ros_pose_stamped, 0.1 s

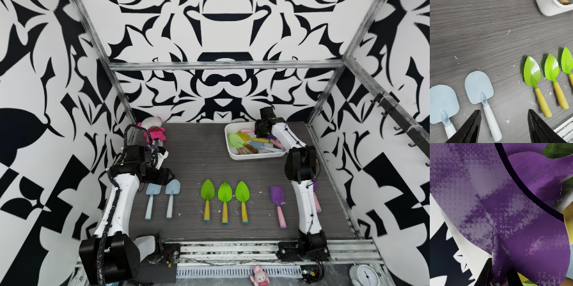R 618 -196 75, 55 12 -82, -83 5 -55, 17. L 269 264 178, 39 -41 -83, -33 -90 29, 55. Camera -118 63 895, 62 -1 -78, -1 -100 0
right_pose: {position: {x: 0.6182, y: -0.1955, z: 0.0751}, orientation: {x: -0.671, y: 0.679, z: -0.159, w: 0.252}}
right_gripper: {position: 0.0170}
left_pose: {position: {x: 0.2688, y: 0.2644, z: 0.1776}, orientation: {x: 0.947, y: -0.128, z: 0.229, w: 0.186}}
left_gripper: {position: 0.0554}

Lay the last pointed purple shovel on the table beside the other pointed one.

right_pose: {position: {x: 0.6214, y: -0.1971, z: 0.1153}, orientation: {x: -0.668, y: 0.674, z: -0.160, w: 0.271}}
right_gripper: {position: 0.0000}
left_pose: {position: {x: 0.2689, y: 0.2645, z: 0.1777}, orientation: {x: 0.947, y: -0.128, z: 0.229, w: 0.185}}
left_gripper: {position: 0.0555}
